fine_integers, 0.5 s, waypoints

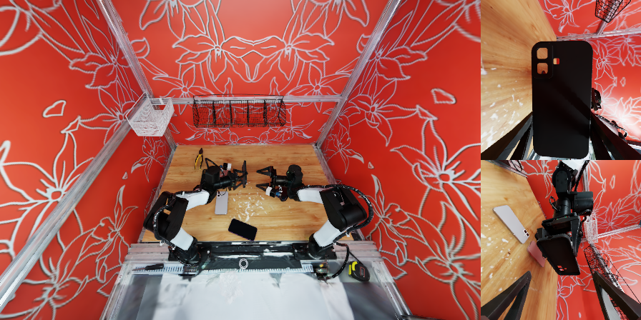R 308 -44 184, 15 99 -5, 32 0 95, 93. L 327 35 169, 37 -91 -20, 1 -21 98, 74. Camera -142 51 867, 65 0 -76, -1 -100 -1
30795,-4425,18375,-5129,-21387,-20774,9302,32686,3528,16939,17630,2802,3282,7428

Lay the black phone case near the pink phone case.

31675,-10221,13826,-17212,-15255,-14334,9368,38895,5182,9649,26172,2927,6044,6392
